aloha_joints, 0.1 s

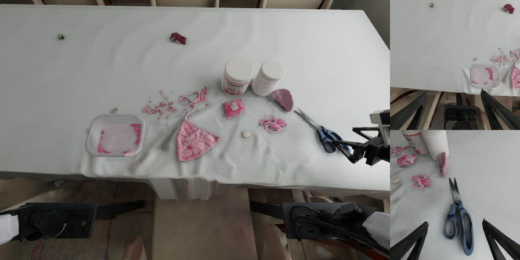R joints -49 79 35 -33 -47 -67, 246 -496 75, 67 36 -65, 43 -90 -5, 92. L joints 12 77 99 -84 5 10, 274 447 316, 48 2 -88, 2 -100 -1, 92. Camera 80 -21 554, 37 1 -93, 0 -100 -1
[0.214, 1.341, 1.721, -1.465, 0.092, 0.179, 1.00, -0.858, 1.382, 0.619, -0.569, -0.827, -1.172, 1.00]

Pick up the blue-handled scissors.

[0.214, 1.341, 1.721, -1.465, 0.092, 0.179, 1.00, -0.893, 1.449, 0.603, -0.529, -0.907, -1.282, 1.00]
